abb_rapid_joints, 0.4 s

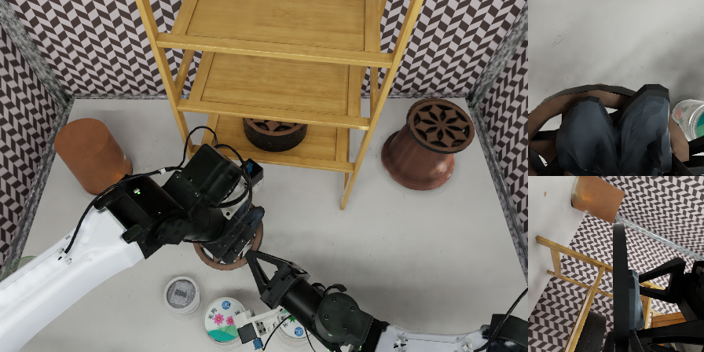R joints 63 85 19 64 16 -115, 219 18 186, 69 73 -4, -28 32 91, 9. L joints -44 87 82 -60 0 -2, 263 58 211, 30 -29 -91, -67 -74 2, 73. Camera 2 -8 830, 51 1 -86, 1 -100 -1
T_ROB_R: MoveAbsJ [63.0,84.6,18.8,64.4,16.1,-114.9], vmax, fine, tool0;
T_ROB_R: g_MoveTo 9.0;
T_ROB_L: MoveAbsJ [-43.6,87.5,82.2,-59.6,-0.1,-1.9], vmax, fine, tool0;
T_ROB_L: g_MoveTo 73.5;

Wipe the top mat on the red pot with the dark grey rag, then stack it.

T_ROB_R: MoveAbsJ [64.9,85.1,19.1,67.5,17.0,-115.1], vmax, fine, tool0;
T_ROB_R: g_MoveTo 0.0;
T_ROB_L: MoveAbsJ [-43.2,94.8,92.1,-63.9,0.1,-0.9], vmax, fine, tool0;
T_ROB_L: g_MoveTo 32.3;
